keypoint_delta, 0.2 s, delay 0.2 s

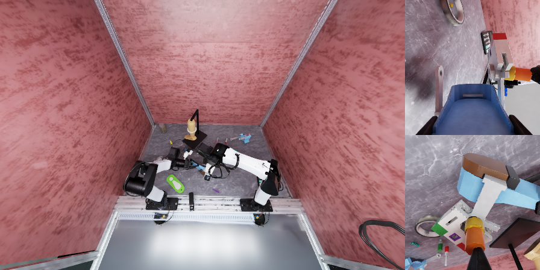R 59 698 345, -6 95 30, -96 -13 24, 0. L -37 768 356, 95 30 -2, 29 -92 -26, 68. Camera 873, 1 77 64, 100 -1 0

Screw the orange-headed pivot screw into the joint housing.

R499507500506500495506502496 L501499500488535509513460488
